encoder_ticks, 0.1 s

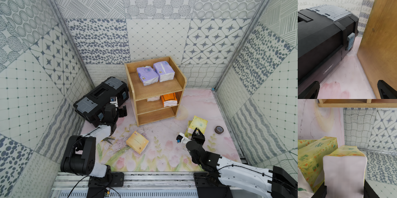R joints 54 47 10 3 65 -59, 237 -238 144, 94 -25 -24, 24 -5 97, 43. L joints -6 84 38 22 -5 -6, 427 274 153, 90 -2 -43, 1 -100 8, 91. Camera -118 57 900, 64 0 -77, 0 -100 0
2665,2586,2162,2087,2793,1377,43,1977,3002,2478,2300,1997,1976,91

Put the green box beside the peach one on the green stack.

2665,2586,2161,2088,2793,1377,30,1977,3002,2478,2300,1997,1976,91
